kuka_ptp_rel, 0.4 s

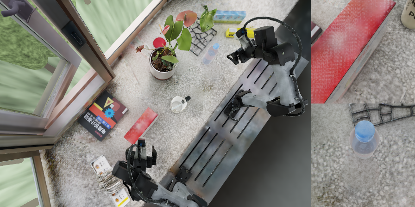R joints -26 67 90 -82 -6 -10, 226 -401 313, 51 -14 -85, -26 -97 0, 92. L joints 10 80 91 -81 37 60, 290 261 292, 37 -54 -75, -83 -56 0, 93. Camera 273 191 1168, 11 -15 -98, -78 -63 0

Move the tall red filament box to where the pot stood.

R: GRIP(93.2)
L: PTP_REL {A1 1.76, A2 -1.18, A3 -0.21, A4 -1.11, A5 -0.09, A6 -0.61}
L: GRIP(93.1)
